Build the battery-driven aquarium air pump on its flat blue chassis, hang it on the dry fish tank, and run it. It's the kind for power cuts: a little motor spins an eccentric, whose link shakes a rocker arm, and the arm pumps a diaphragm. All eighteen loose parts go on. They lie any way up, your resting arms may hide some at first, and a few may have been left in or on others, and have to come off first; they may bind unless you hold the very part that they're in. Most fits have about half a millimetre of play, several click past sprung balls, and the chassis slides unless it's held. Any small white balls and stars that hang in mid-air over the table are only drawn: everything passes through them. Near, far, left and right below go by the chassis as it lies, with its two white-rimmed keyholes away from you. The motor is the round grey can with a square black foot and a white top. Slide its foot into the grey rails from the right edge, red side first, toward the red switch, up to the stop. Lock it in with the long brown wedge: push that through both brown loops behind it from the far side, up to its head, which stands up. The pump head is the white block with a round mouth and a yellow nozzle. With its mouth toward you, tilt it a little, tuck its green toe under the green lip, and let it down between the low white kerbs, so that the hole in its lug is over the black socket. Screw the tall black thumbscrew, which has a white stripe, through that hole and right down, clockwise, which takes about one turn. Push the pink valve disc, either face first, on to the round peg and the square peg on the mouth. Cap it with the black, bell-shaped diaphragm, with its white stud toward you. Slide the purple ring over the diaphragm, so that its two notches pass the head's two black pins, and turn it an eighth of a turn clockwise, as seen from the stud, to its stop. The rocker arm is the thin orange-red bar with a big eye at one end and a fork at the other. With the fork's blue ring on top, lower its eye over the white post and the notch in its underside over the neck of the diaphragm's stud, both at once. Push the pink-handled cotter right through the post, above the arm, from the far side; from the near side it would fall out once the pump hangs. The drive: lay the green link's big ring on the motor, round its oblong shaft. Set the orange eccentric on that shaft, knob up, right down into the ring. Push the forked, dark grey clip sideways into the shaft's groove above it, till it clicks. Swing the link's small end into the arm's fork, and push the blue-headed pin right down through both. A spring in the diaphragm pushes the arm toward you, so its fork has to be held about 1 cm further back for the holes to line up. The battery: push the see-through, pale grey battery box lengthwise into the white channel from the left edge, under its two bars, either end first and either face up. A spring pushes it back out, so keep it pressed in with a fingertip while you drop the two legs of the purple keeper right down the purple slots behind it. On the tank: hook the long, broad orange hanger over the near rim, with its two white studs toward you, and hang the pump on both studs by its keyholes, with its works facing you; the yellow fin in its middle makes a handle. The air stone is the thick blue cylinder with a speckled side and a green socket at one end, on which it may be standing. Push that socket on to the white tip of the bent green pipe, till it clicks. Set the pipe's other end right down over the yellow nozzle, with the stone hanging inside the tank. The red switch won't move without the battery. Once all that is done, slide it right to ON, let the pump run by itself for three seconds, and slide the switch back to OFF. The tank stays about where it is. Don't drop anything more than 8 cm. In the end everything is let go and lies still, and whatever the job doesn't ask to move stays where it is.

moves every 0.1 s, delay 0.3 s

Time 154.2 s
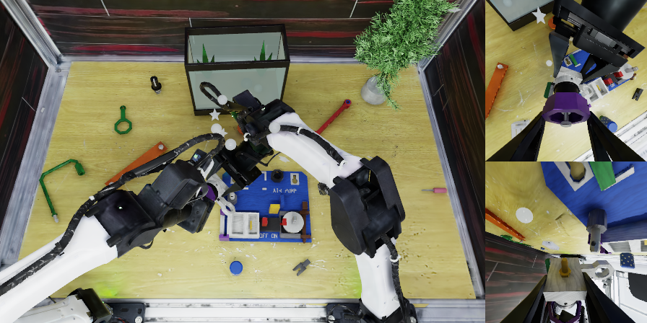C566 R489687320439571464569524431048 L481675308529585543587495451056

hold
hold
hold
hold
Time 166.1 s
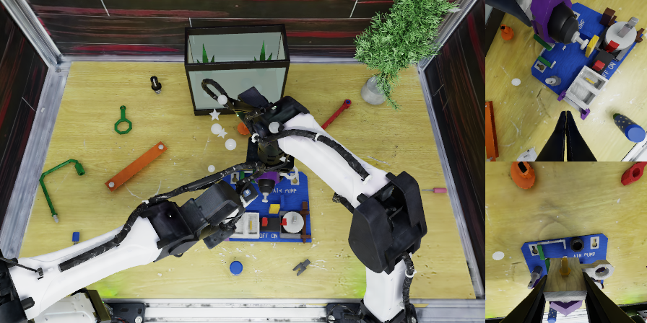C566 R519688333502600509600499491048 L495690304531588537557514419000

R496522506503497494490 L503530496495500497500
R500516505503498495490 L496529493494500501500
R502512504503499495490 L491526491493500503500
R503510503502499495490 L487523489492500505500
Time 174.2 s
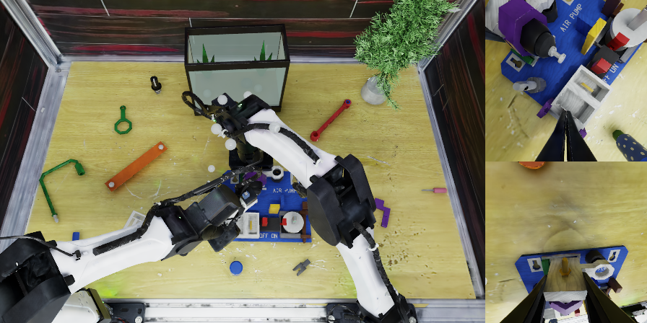C566 R512700337512599500599488499048 L498702303537588530560502420000

R489501500500500504490 L476533480488500511500
R489501500500500504490 L476533480488500511500
R492502501500500505490 L475533480488500511500
R495502501500500506490 L475533480488500511500
R495502501500500506490 L476533480488500511500
R497503501500501507490 L476533480488500511500
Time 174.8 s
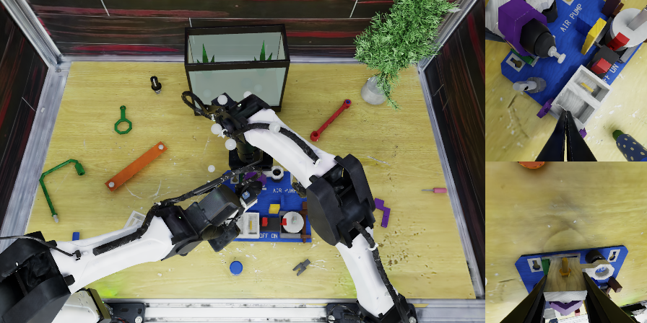C566 R512700337512599500599488499048 L498702303537588530560502420000

R499503501500501508490 L476533480488500511500
R499503501500500508490 L475533480488500511500
R499503501500500508490 L475533480488500511500
R499503501500500507490 L476533480488500511500
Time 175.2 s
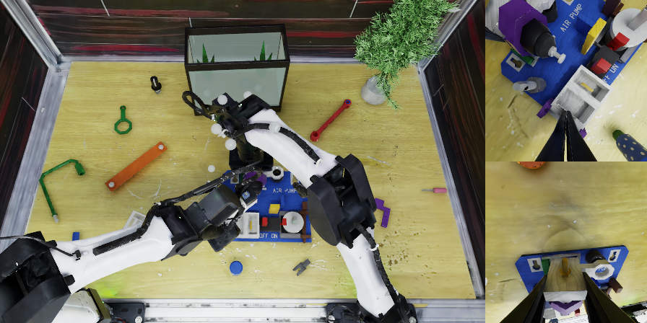C566 R513701337511599500599489499048 L498702303537588530560502420000

R499503501500500507490 L476533480488500511500
R499503501500500507490 L476533480488500511500
R500503501500500507490 L476533480488500511500
R500503502500499506490 L475533480488500511500
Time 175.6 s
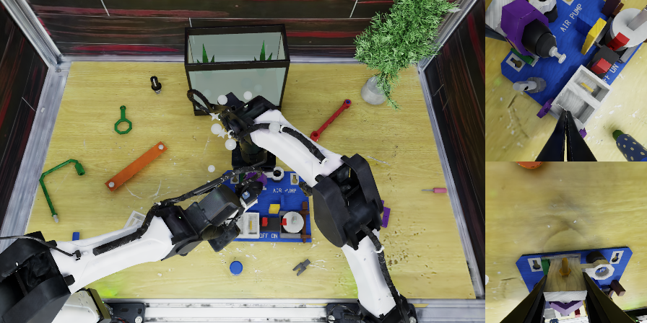C566 R513701337507600500600493498048 L498702303537588530560502420000

R500503502500499506490 L476533480488500511500
R500503501501499506490 L476533480488500511500
R500503502501499506490 L475533480488500511500
R500503502501499505490 L475533480488500511500
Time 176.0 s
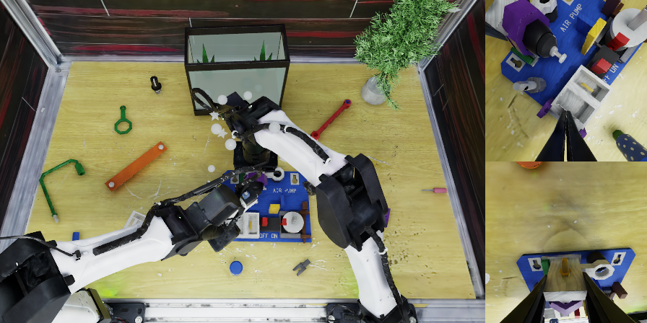C566 R513701337504600499600496498048 L498702303537588530560502420000

R499503502500500504490 L475533480488500511500
R499503501500500504490 L476533480488500511500
R500503501500500504490 L476533480488500511500
R499503501500500504490 L476533480488500511500
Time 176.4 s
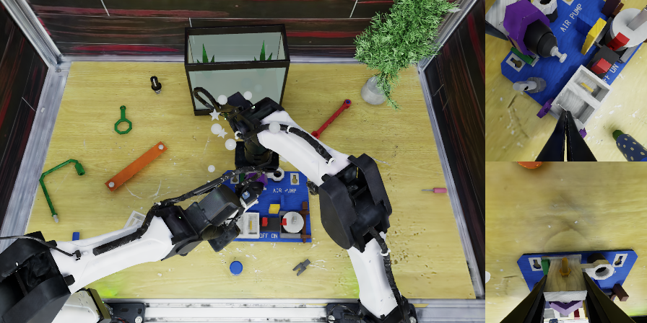C566 R513701337501600500600499498048 L498702303537588530560502420000

R499502501500500503490 L476533480488500511500
R499502501500500503490 L476533480488500511500
R500502501500500503490 L476533480488500511500
R499501500500500502490 L475533480488500511500
R499500499500500500490 L475533480488500511500
R499500499500500500514 L476533480488500511500
R499500499500500500512 L476533480488500511500
R499500501501500500508 L476533480488500511500
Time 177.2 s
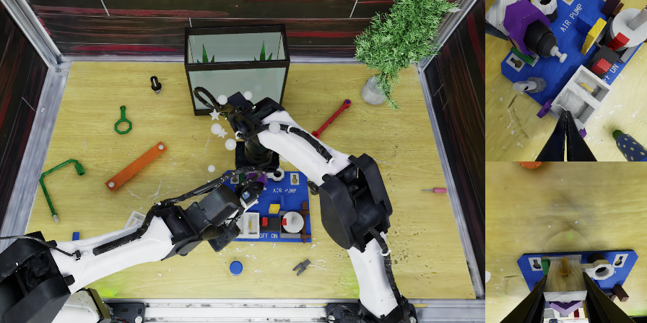C566 R513701337501600500600499499048 L498702303537588530560502420000

R503500506 L475533480488500511500
R503500506 L476533480488500511500
R503500506 L476533480488500511500
R503500505 L476533480488500511500
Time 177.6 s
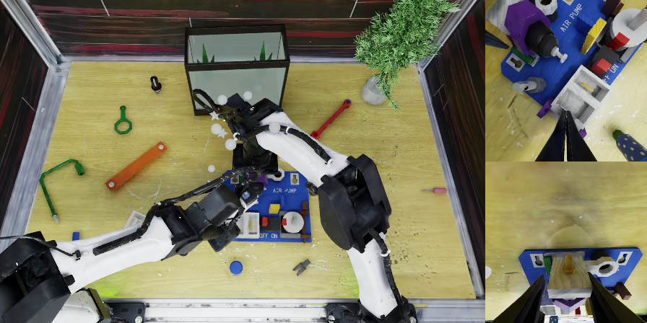C566 R512701335500600498600500500059 L498702303537588530560502420000

R503500505 L475533480488500511500
R504490503501501499500 L481526483491500509500
R505480501500501498500 L486521487493501507500
R506469505503502499500 L491514491495500504500
R507461509506502500500 L496507496498500502500
R520464532518511499490 L498504497499500501500
R532462556530519499490 L500501499499500500500
R547466571537526497486 L498492499
R559471580541531495491 L496482499498500501500
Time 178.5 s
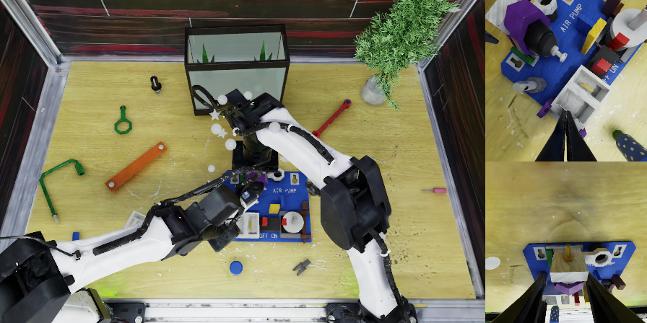C566 R512697334500600496600500499057 L498702303537588530560502420000

R567481577539533492488 L488468503501497498514
R569487572537534490492 L483458507504493494506
R569490565536534489495 L476454524506486491511
R571490560535533489500 L472456540506479492505
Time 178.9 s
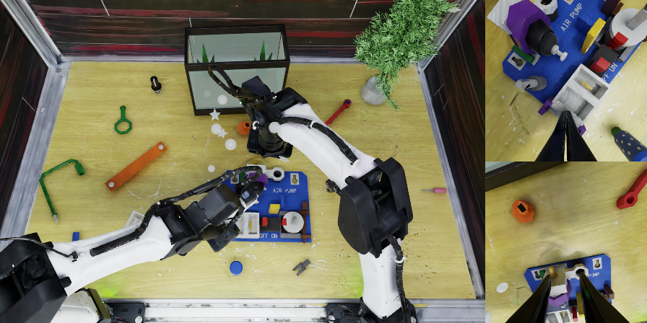C566 R524693348505598519597500477039 L498699303536588530560502420001

R567495549530529489500 L471463553505475494514
R562499541525526489500 L475464559505474494509
R547502531519519490500 L475467562504475495512
R535508523513514491500 L474472564503475496508
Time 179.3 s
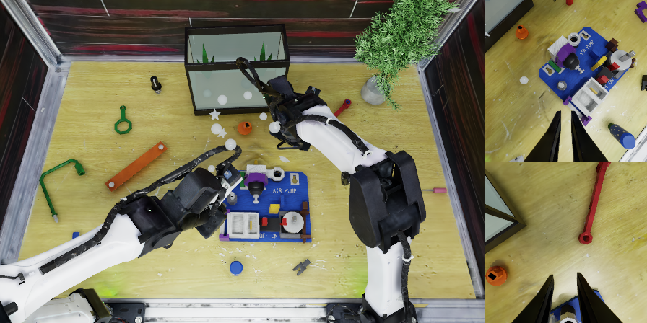C566 R540697360520592535588499452033 L493685309540582540569502428013

R524508516508509492500 L470481565501476497511
R520503512507507493500 L468485564500476498507
R517496511507506494500 L465490564499477498510
R516492511507505494500 L465493565499477498507
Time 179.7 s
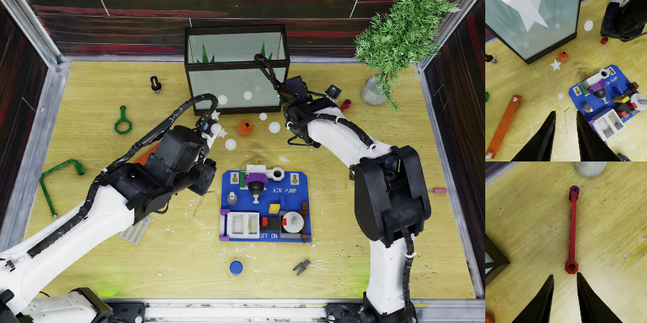C566 R553701368533585542577502436033 L484671332531575558588500452030

R516493510507505494500 L462499564499478499505
R516493510506504494500 L460505563499478499500
R514494508505504494500 L457512561498479500500
R511496505504503495500 L455518560497479500500
